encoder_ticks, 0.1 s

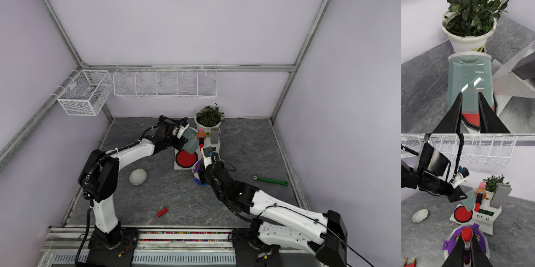R joints 60 57 43 -12 35 14, 248 -80 258, 88 35 -33, 37 -93 0, 11. L joints -29 109 78 -9 8 6, 450 22 144, 58 -50 -65, -65 -76 0, 25. Camera -132 -64 886, 64 0 -77, 0 -100 0
2728,2691,2533,1917,2444,2211,11,1715,3290,2936,1943,2140,2122,25

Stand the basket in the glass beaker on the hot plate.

2728,2691,2533,1917,2444,2211,0,1716,3295,2904,1914,2139,2124,25
